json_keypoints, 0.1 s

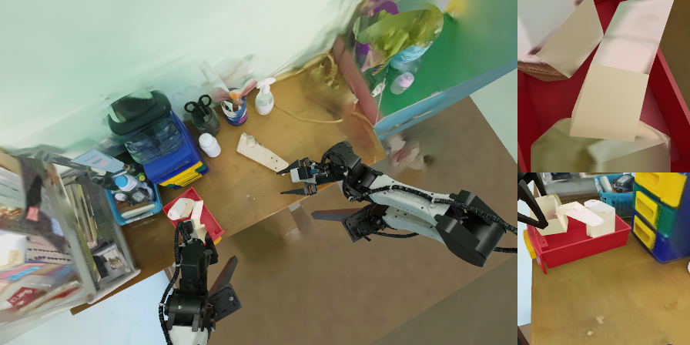R 233 -82 132, 30 92 -25, 95 -31 -1, 54. L 212 214 74, 56 -14 -81, -24 -97 0, 55. Camera 189 23 928, 13 -7 -99, -48 -88 0
{"right": {"points": [197.6, -192.6, 162.3, 198.2, -70.7, 132.4, 268.3, -93.5, 131.7]}, "left": {"points": [144.8, 230.3, 172.2, 203.3, 177.2, 74.3, 221.6, 250.2, 74.6]}}

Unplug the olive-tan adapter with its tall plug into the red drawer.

{"right": {"points": [197.5, -192.7, 162.2, 197.9, -70.7, 132.2, 268.4, -93.6, 131.5]}, "left": {"points": [148.0, 230.0, 188.3, 223.1, 198.4, 98.6, 229.6, 232.3, 98.7]}}
